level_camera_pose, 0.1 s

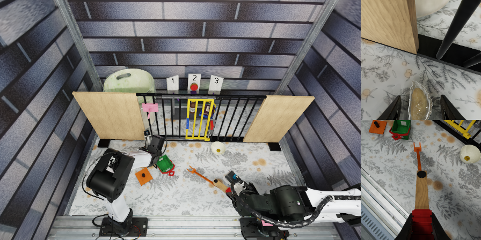R 203 696 215, -39 77 50, 75 -5 66, 23. L -160 864 507, -24 72 66, 95 2 32, 52. Camera 886, 1 77 64, 100 -1 0
R551674304461577550575495566023 L460716377476572566595502532052

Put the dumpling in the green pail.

R551674304460577550575496566000 L460716377477572566595502532047
